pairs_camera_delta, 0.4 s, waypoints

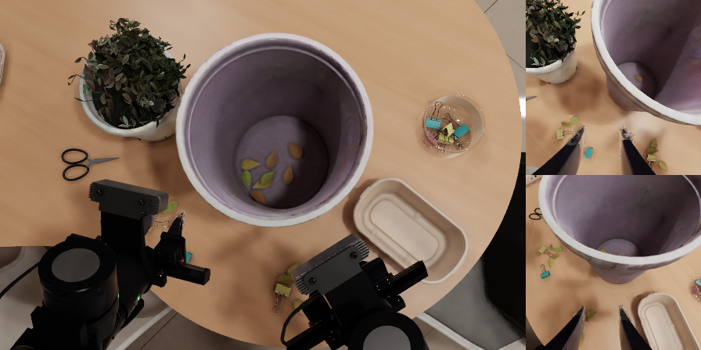R 77 107 577, -33 -51 79, 86 -52 2, 31. L -121 54 594, 28 -53 80, 96 21 -19, 31. Camera 857, -8 -14 -99

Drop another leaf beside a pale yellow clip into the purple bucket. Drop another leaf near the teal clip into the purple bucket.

R: position x=-4 y=+105 z=+118 rotation rx=-14.8 ry=+10.0 rz=+5.0 grip=-1 | L: position x=-39 y=+49 z=+136 rotation rx=-16.6 ry=-5.2 rz=-22.2 grip=-1
